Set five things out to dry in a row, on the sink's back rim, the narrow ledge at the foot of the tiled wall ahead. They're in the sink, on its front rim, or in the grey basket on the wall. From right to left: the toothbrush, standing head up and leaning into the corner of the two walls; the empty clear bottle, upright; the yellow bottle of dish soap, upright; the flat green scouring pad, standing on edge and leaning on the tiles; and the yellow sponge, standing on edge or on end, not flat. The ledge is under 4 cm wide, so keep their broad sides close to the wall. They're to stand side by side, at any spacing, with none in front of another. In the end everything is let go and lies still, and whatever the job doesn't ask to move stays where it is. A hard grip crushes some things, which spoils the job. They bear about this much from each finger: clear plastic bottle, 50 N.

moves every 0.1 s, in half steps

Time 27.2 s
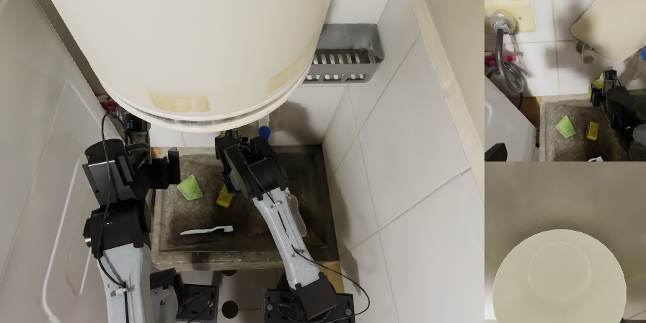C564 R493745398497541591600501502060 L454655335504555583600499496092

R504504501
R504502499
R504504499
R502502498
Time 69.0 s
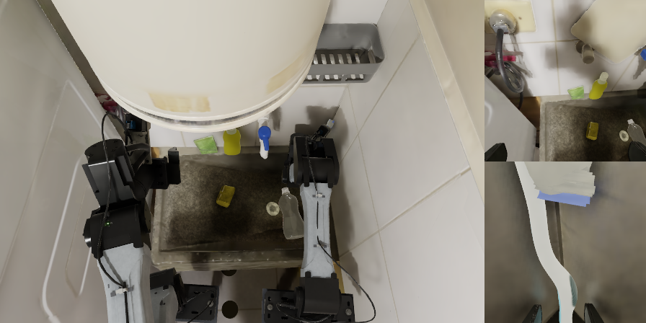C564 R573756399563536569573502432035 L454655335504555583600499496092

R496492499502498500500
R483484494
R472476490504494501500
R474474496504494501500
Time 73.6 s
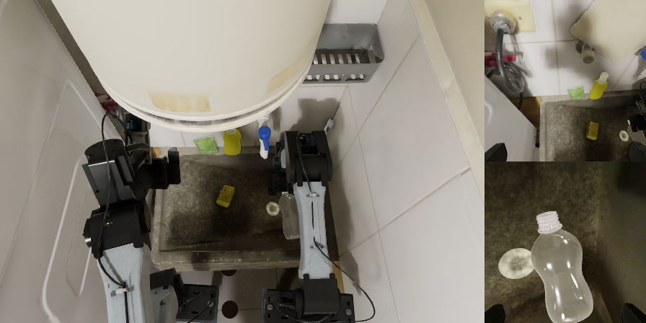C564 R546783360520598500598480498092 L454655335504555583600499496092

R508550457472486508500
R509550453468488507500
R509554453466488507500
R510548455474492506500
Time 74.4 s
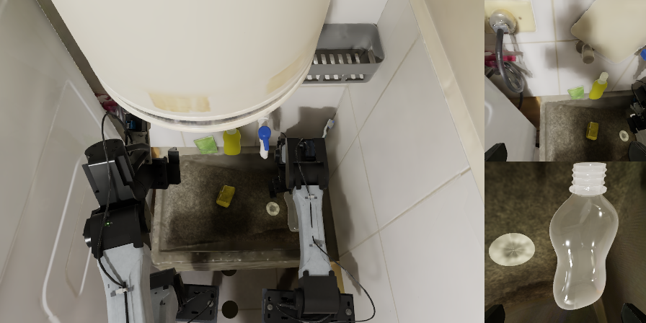C564 R546789357517597480598486512092 L454655335504555583600499496092

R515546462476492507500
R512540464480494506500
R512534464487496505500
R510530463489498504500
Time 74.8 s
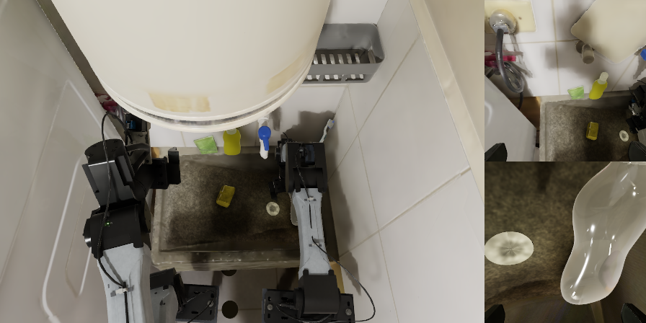C564 R547791357516596476598488516092 L454655335504555583600499496092

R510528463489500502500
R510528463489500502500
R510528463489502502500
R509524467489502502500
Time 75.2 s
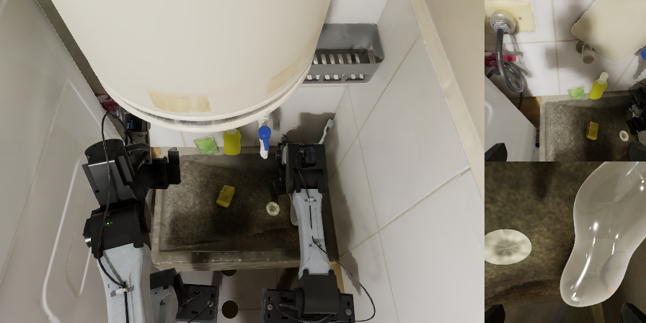C564 R547793356515595475598489516092 L454655335504555583600499496092

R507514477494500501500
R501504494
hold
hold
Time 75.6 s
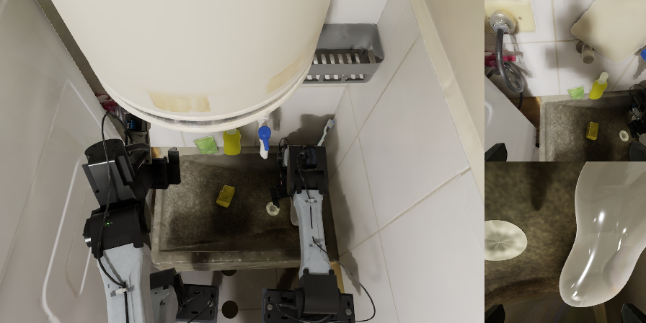C564 R548795352515595471598490516092 L454655335504555583600499496092

R509496504512500494495
R519494508521502488495
R524482510524502483495
R530466531530502478495
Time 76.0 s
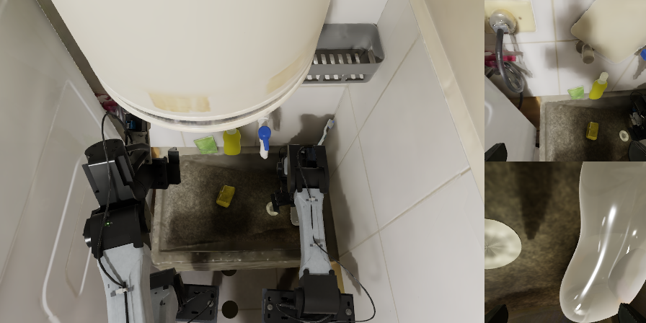C564 R549799349517596480598486516086 L454655335504555583600499496092

R530462548532504476495
R530466548532504476495
R526476539530506476495
R524482530526506477495
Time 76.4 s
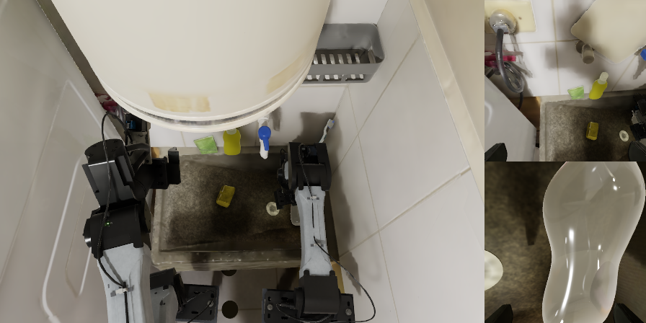C564 R553799354525597496596475512078 L454655335504555583600499496092

R524492528520506482500
R526502532516506485500
R519502525509504488500
R517514516506504491500
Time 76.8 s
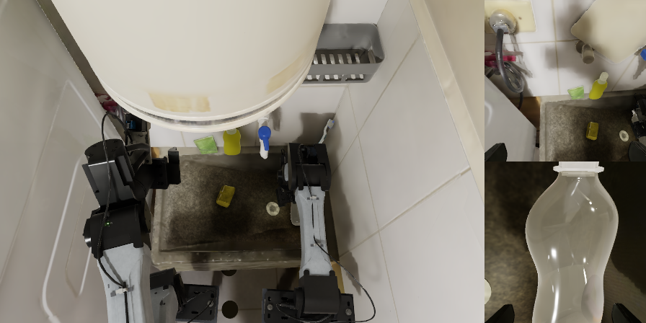C564 R555799358530595503595470510077 L454655335504555583600499496092

R517522508504504493500
R516522500501504494500
R518520500501504494500
R520518504501504494500
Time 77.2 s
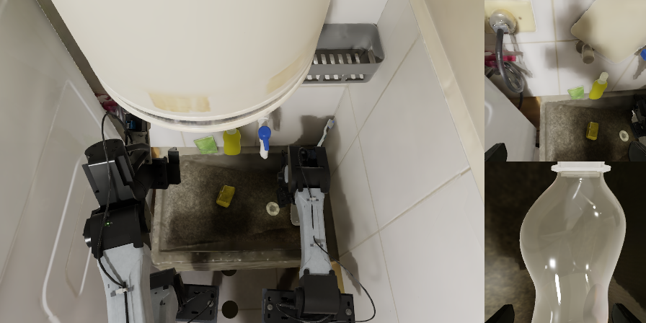C564 R556803358530595503595470509077 L454655335504555583600499496092

R519516506501502494500
R516512502501502494500
R515512497499502494500
R515514497499502494500
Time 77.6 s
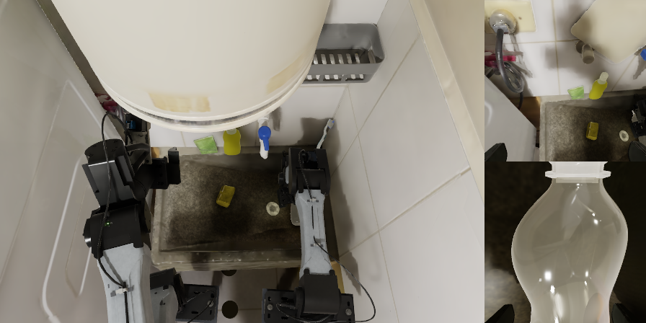C564 R557805359530595504595470508077 L454655335504555583600499496092

R516516500499502494500
R515510499499502494500
R513506497499502494500
R511502498499502494500
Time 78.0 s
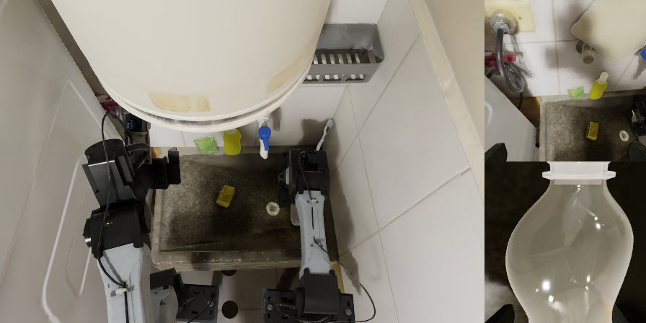C564 R557807359530595504595470508077 L454655335504555583600499496092

R511502498499500494500
R511502498499500494500
R511502496499502494500
R511500498
R506500499
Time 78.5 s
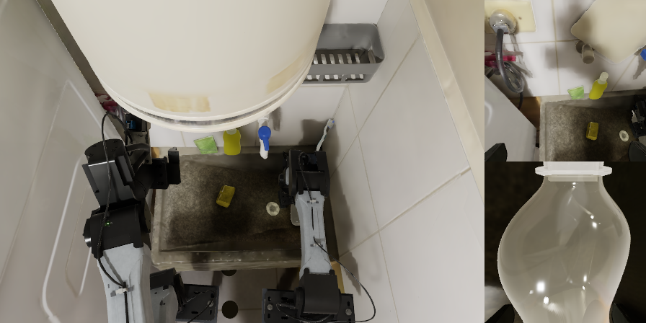C564 R558807359532595503594468508077 L454655335504555583600499496092

R504500499
hold
hold
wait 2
R500500498500500502495
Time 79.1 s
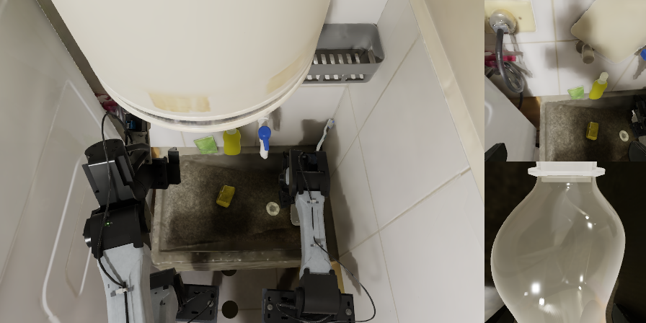C564 R559807359533594503594467508076 L454655335504555583600499496092

R500500500500500502495
R498500500500500502495
R496500499500500500495
R496500499500500500495
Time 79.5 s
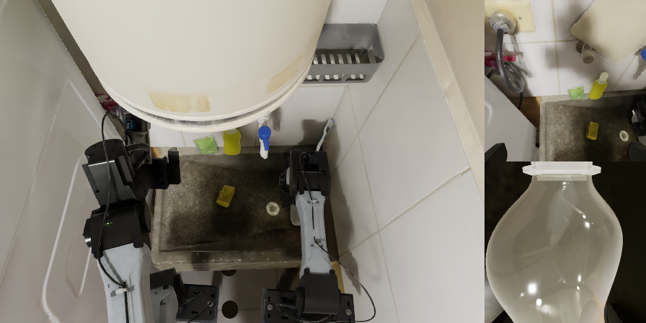C564 R559807359533594503594467507069 L454655335504555583600499496092

R496500499500500502495
R496500499500500502495
R496500499500500500495
R496500499500500500495
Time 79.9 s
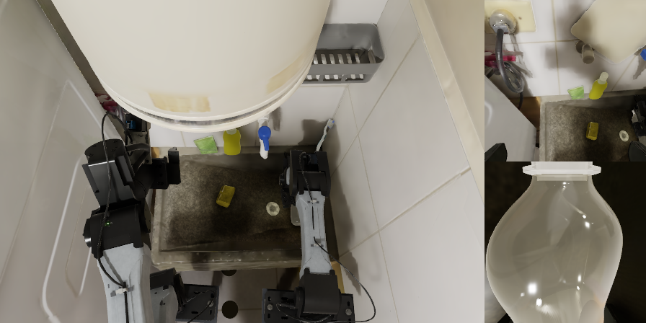C564 R559807359533594503594467507063 L454655335504555583600499496092

R496500499500500500495
R498500500500500500495
R498500500500500500495
R498500500500500500495
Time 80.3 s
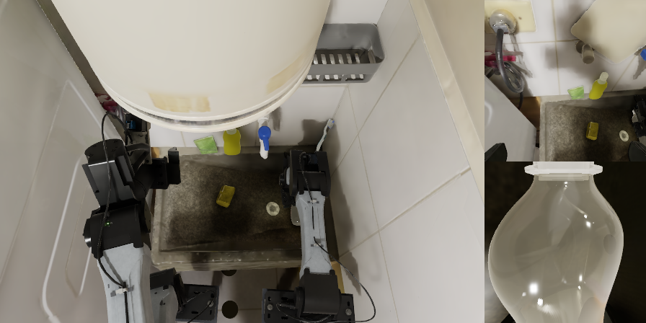C564 R559807359533594503594467507058 L454655335504555583600499496092

R498500500500500500495
R487498493499500504508
R475494484499500506500
R464492469498500510500
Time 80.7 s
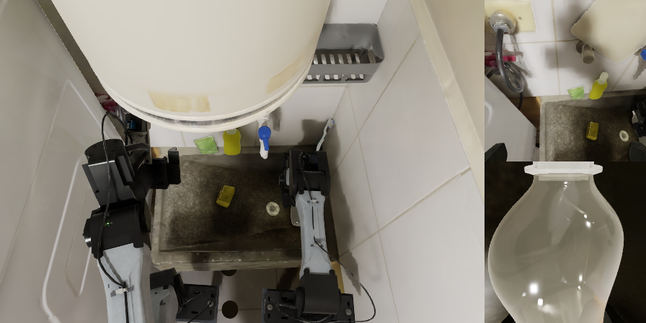C564 R559807358533594503594467507058 L454655335504555583600499496092

R456490459497500512500
R463490475499500512500
R465490482501500513500
R468490487503500513500
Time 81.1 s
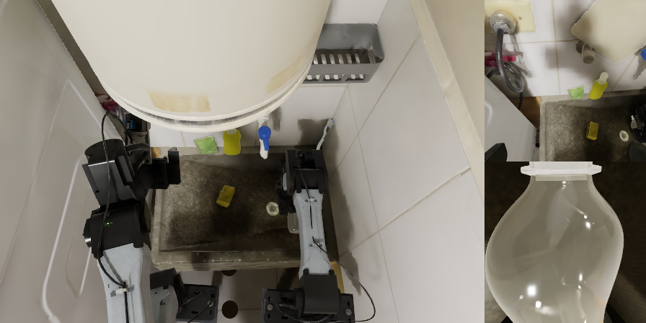C564 R555807351532595501595468507059 L454655335504555583600499496092

R467490484503500513500
R470490489503500513500
R471492491501500513500
R473492494501500513500
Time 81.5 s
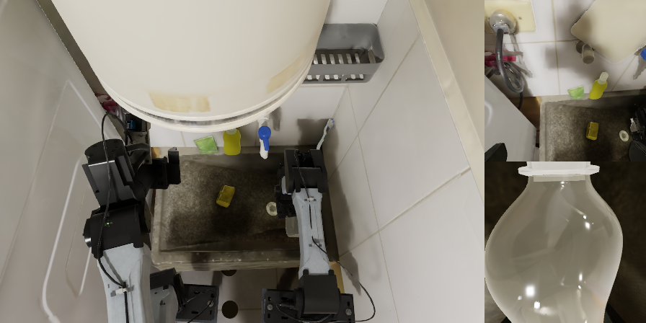C564 R553807347529596501595471507059 L454655335504555583600499496092

R473494494501498513500
R471494491501498513500
R471494491501498513500
R475494494502498511500
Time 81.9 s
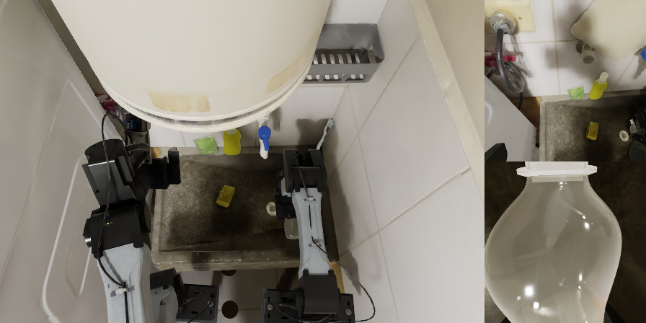C564 R552807346528596502596472507059 L454655335504555583600499496092

R476494499502498511500
R477494501500498510500
R479494501500498510500
R479494503500498510500
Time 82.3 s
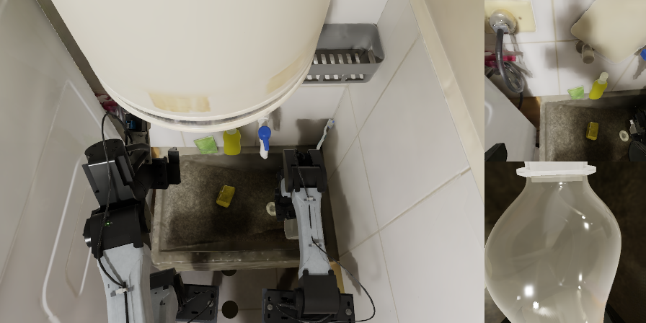C564 R552807345528596502596472507059 L454655335504555583600499496092

R479494503502498511500
R481494504502498509500
R485496505501500506500
R493496511
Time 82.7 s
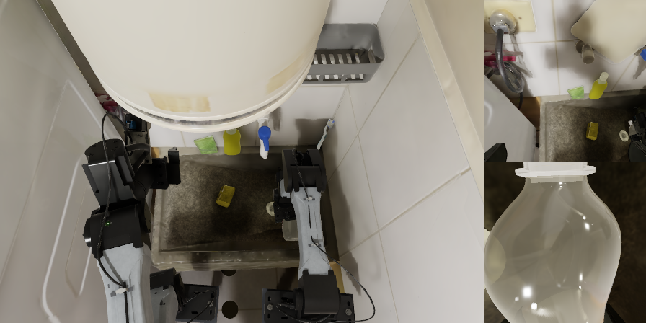C564 R550807344525597501597475507059 L454655335504555583600499496092

R495496511
R497496514
R497496512
R497496512
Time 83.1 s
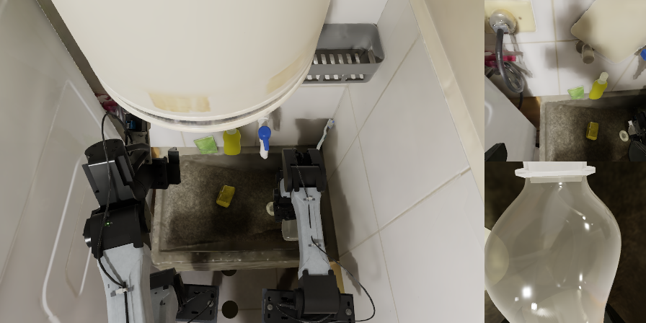C564 R549807344523597501597476507059 L454655335504555583600499496092

R500496510
R502496511
R504496511
R504496509
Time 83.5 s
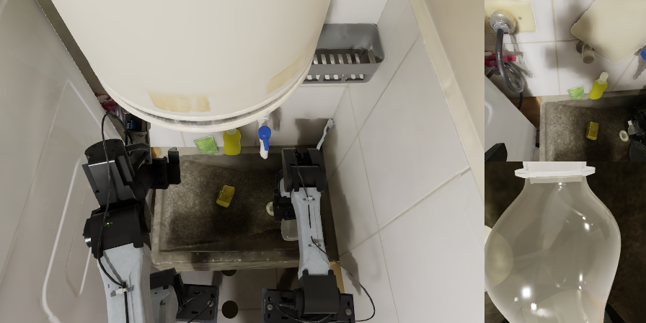C564 R548807344522597501597477507059 L454655335504555583600499496092

R504496509
R506496508
R506496508
R507498506
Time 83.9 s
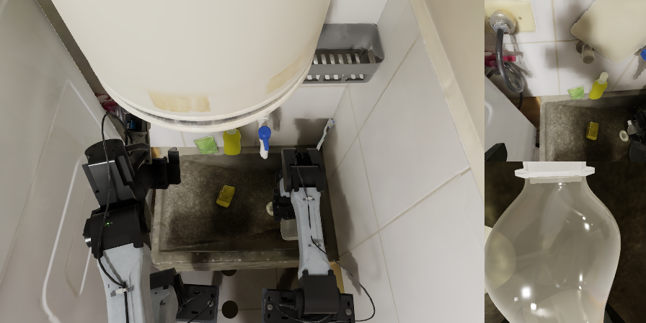C564 R548806345522598501597478507059 L454655335504555583600499496092

R507496506
R507498504
R506498499
R506498499
R506498499
R504498499
R504498499
R504500499
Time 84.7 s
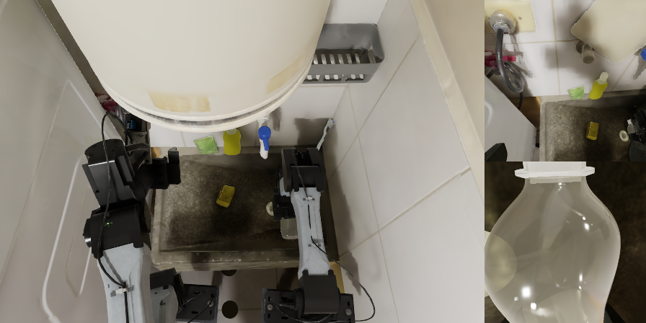C564 R548806346522597502597478507059 L454655335504555583600499496092

R505500497
R503500497
hold
hold
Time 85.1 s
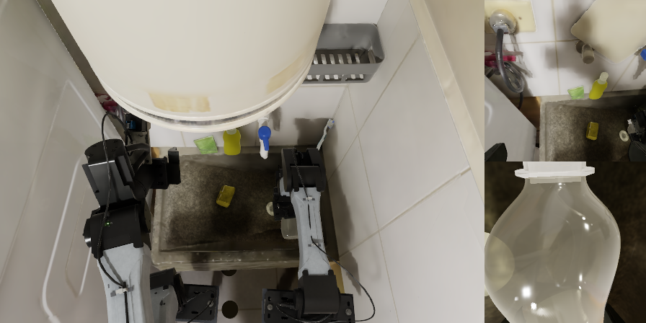C564 R548806346523597502597477507058 L454655335504555583600499496092

hold
hold
R500500498500500500534
R501502496500500500534
R501502496500500500517
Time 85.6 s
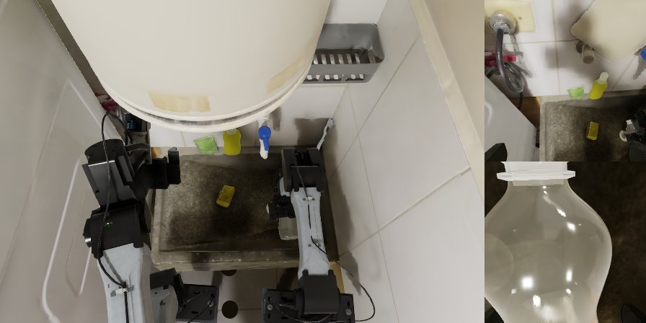C564 R548806346523597502597477507091 L454655335504555583600499496092

R499502496
R499502496
hold
R500502502490500506500
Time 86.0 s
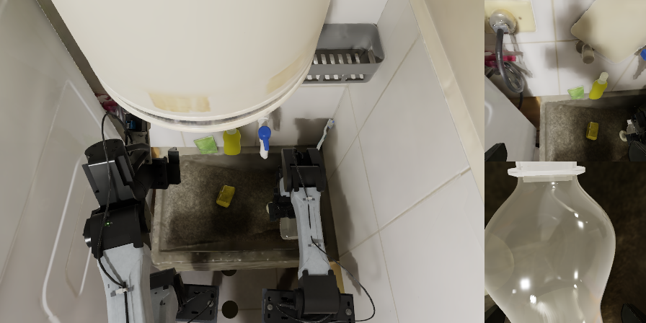C564 R549806345523597501597477507091 L454655335504555583600499496092

R499502504481500512500
R494504517478500518500
R495510523479500522500
R494520509476502523500
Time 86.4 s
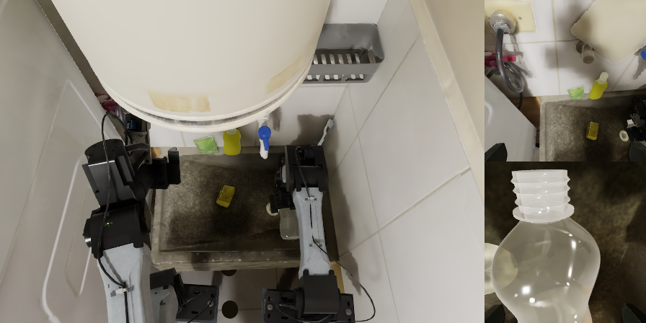C564 R549802351519598490598482509091 L454655335504555583600499496092

R493534486472500524500
R491542469468500526500
R490540471467502527500
R491536477479502522500
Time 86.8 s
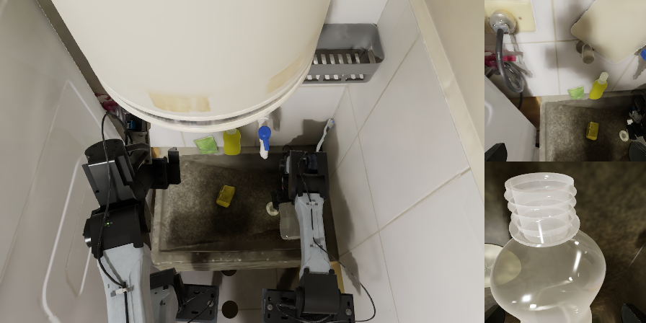C564 R549803352510596474599493511091 L454655335504555583600499496092

R491534484493502515500
R489530475493500511500
R491528469492500508500
R491528467492500508500
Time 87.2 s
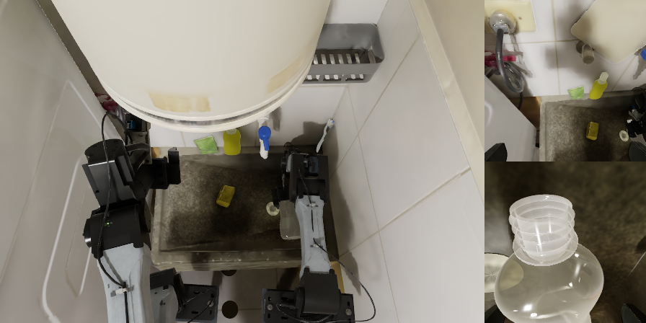C564 R549804353507596474599495511091 L454655335504555583600499496092

R491528465492500508500
R493524468492502506500
R497514479495502505500
R501504496
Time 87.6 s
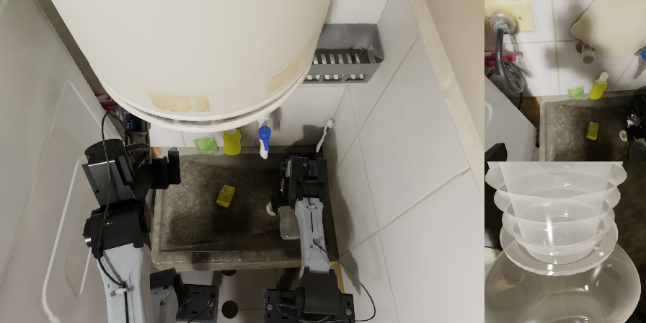C564 R547807348504595470599499510091 L454655335504555583600499496092

R503498507
R502498509
hold
hold
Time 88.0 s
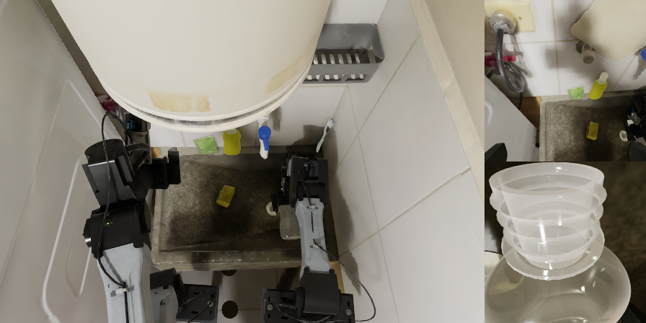C564 R548807349503596471600499510091 L454655335504555583600499496092

hold
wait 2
R500500498500500498495
R500500498500500498495
R501500496500500500492
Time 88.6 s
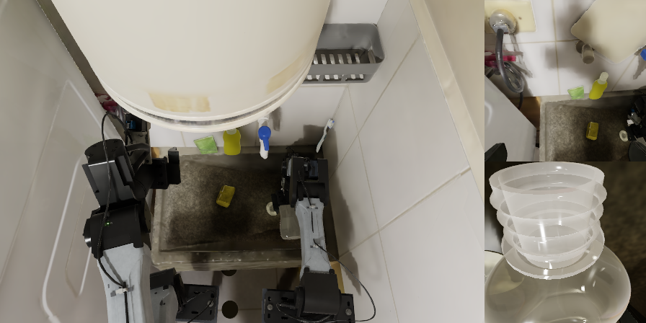C564 R548807349503596471600499510086 L454655335504555583600499496092

R501500496498500500492
R499500496498500500492
R500500498500500498492
R500500498500500498492
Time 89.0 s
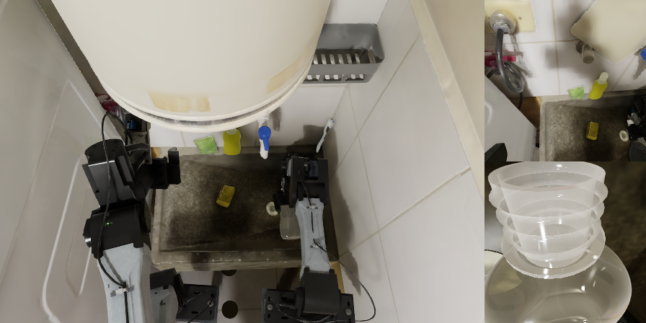C564 R548807349503596471600500510074 L454655335504555583600499496092

R501500496498500500492
R499498504500500500492
R500498508502500498492
R500498508502500498492
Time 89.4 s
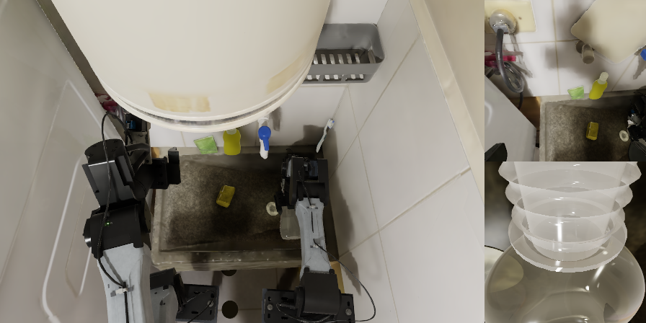C564 R548807348503595470600500510065 L454655335504555583600499496092

R500498508502500498492
R498498508502500500492
R498498508502500500492
R498498508502500500506
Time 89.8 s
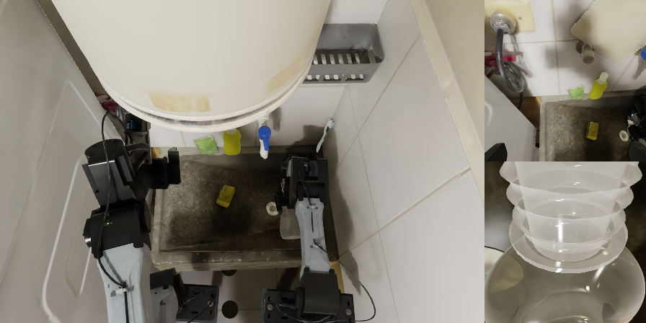C564 R548807348503595470600500510063 L454655335504555583600499496092

R499498506
R499472504
R500442502
R497422512512500501500
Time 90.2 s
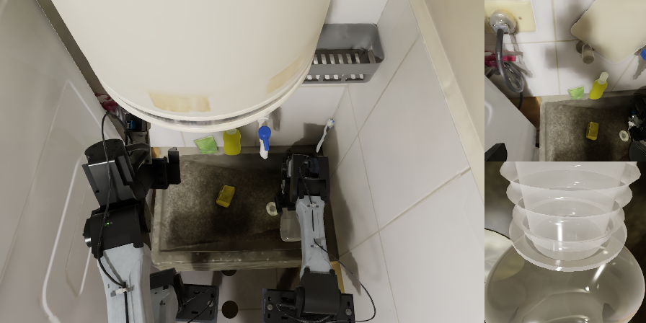C564 R547805345503595469600500510063 L454655335504555583600499496092

R498410538531500501500
R499408559540502503500
R498414555538502502500
R498426547536502506500
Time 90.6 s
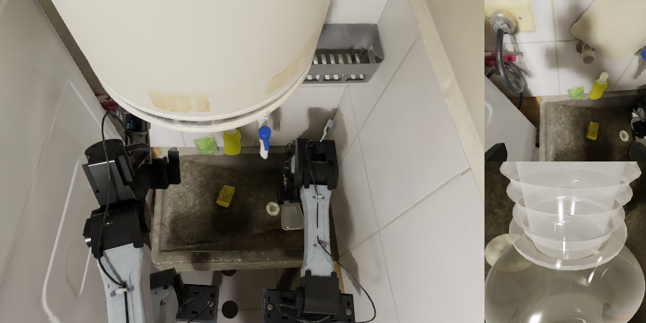C564 R548793355504600493600497509063 L454655335504555583600499496092

R498432538534502506500
R498432536533502507500
R499428541536502506500
R501424543538502506500
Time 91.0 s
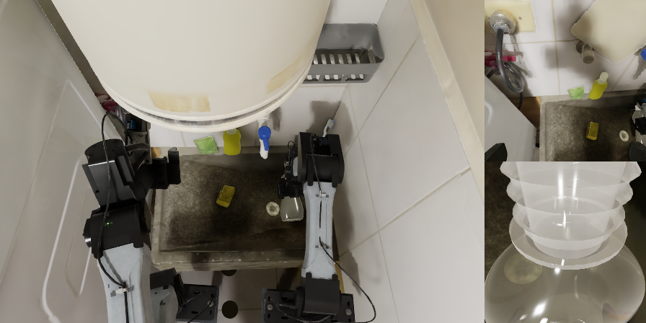C564 R547786361503599514600496508063 L454655335504555583600499496092

R502422544538502506500
R503420542539502507500
R503420542541504507500
R503416540543502508500
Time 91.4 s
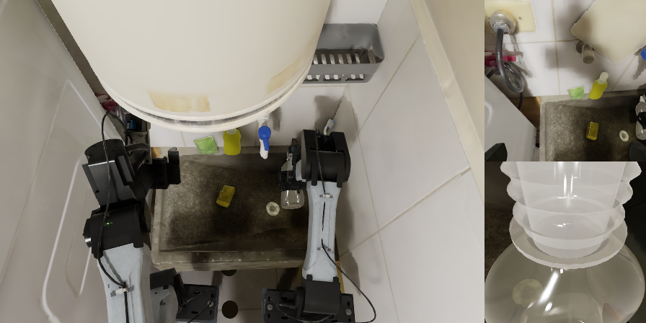C564 R547776369502592539600495507063 L454655335504555583600499496092

R503414540543502510500
R504412538543504510500
R501410539545504508500
R500408537545502508500
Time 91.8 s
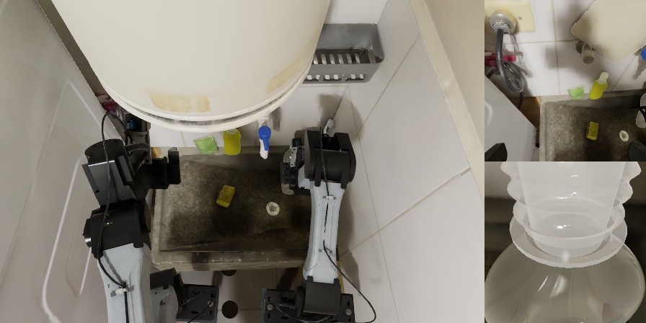C564 R548764377500578563600495505063 L454655335504555583600499496092

R501410533545502510500
R503412533545502510500
R503414531545502510500
R503424533545502510500
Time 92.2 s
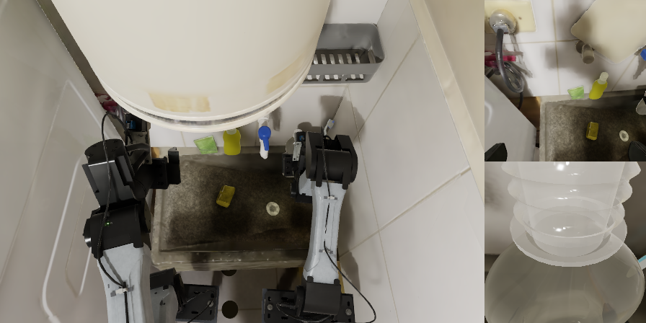C564 R548750385499556583600496504063 L454655335504555583600499496092

R502436529543502510500
R502472517531502509500
R502512502515500507500
R502526500508500508500
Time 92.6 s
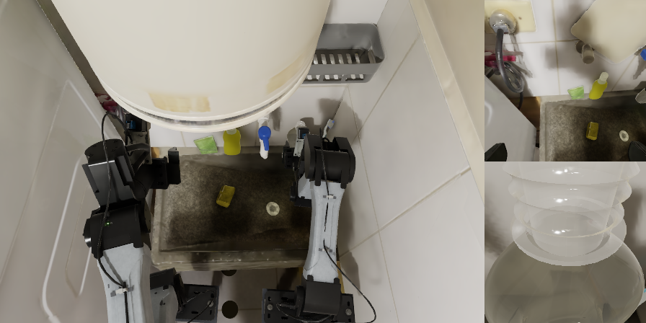C564 R548743390499538593600497502063 L454655335504555583600499496092

R504514509513500507500
R505506515515500505500
R504508511513500505500
R503510503505500505500
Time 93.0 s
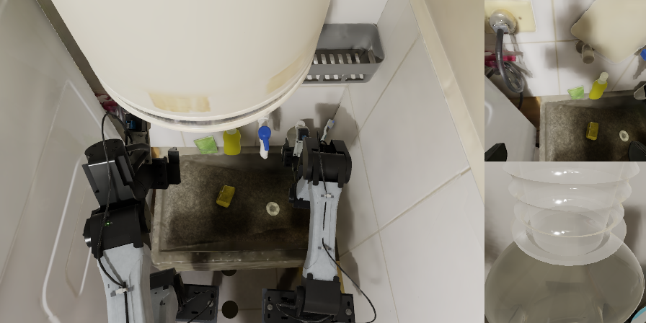C564 R548744393498530595600498502063 L454655335504555583600499496092

R505510497
R505504497
R505504497
R505506495
R505506495
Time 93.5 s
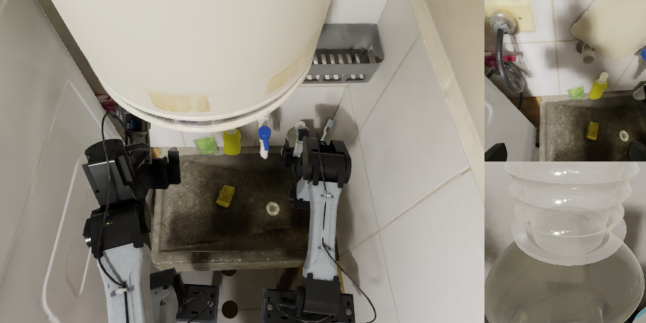C564 R548744393498529596600498502063 L454655335504555583600499496092

R503506497
R501504496
R498504498
hold
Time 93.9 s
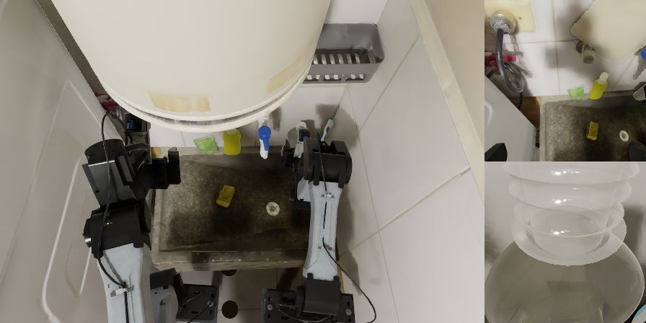C564 R548745393498530595600500502063 L454655335504555583600499496092

hold
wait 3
R501502506500506498500
R499506512500510498500
R499510514500514498500
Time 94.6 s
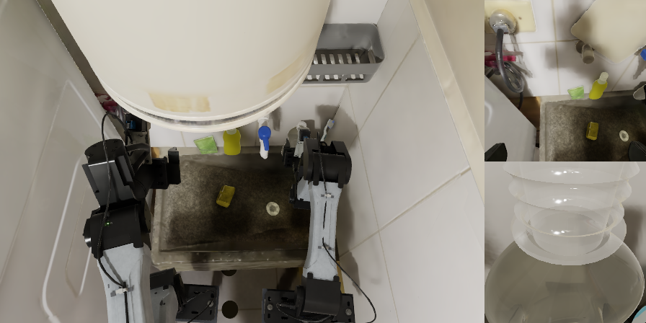C564 R549745394500529596600500501063 L454655335504555583600499496092

R499512514500516498500
R493514511498514498500
R492514508498514498500
R496514507498514498500
